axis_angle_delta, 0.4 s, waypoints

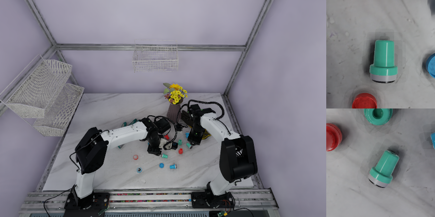R 272 -236 96, 0 0 -100, 90 -43 0, 39. L 231 -38 67, -3 -18 -98, -98 20 -1, 50. Camera -128 -52 866, 64 -1 -77, -1 -100 1

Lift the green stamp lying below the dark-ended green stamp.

right position: 0.3 0.1 0.1; rotation: 0.02 -0.31 0.95 1.0; gripper: 4.0
left position: -0.5 -0.4 0.2; rotation: -0.11 0.40 -0.91 2.5; gripper: 5.0
